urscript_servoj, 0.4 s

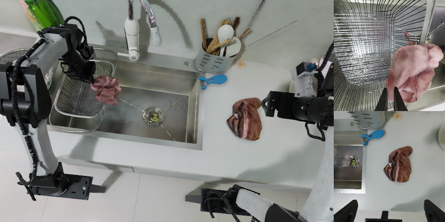R joints -13 77 98 -84 -7 -12, 275 -355 304, 46 2 -89, 1 -100 -2, 94. L joints 2 125 100 -68 14 3, 409 285 52, -3 -24 -97, 0 -97 24, 9. Camera -1 5 819, 38 -5 -92, 9 -99 10
servoj([-0.2339, 1.3483, 1.7132, -1.4685, -0.1259, -0.2074]) # right
rq_move(0) # right
servoj([0.0395, 2.1742, 1.7496, -1.1893, 0.2390, 0.0463]) # left
rq_move(232) # left

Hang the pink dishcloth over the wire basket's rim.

servoj([0.1360, 2.2879, 1.7167, -1.1084, 0.4588, 0.2058]) # left
rq_move(255) # left
